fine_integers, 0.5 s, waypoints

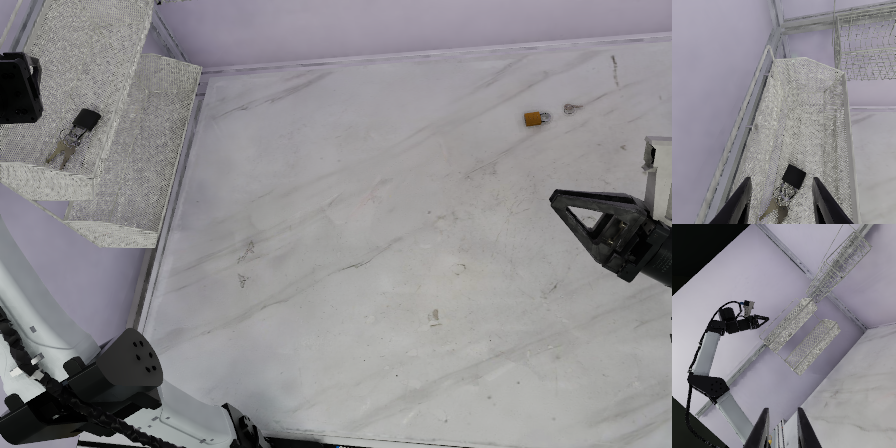R 285 -102 290, 40 87 28, 69 -8 -72, 19. L 384 507 452, 84 25 -48, 16 -96 -23, 43. Camera 1 2 848, 41 23 -88, 10 -97 -21
28543,-10205,29035,-13358,-1953,-9730,1944,38434,50673,45203,-24902,-357,-14144,4282

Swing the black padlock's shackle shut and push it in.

28564,-10220,29039,-13431,-1966,-9777,2024,38307,50363,46437,-24514,-340,-14789,4272
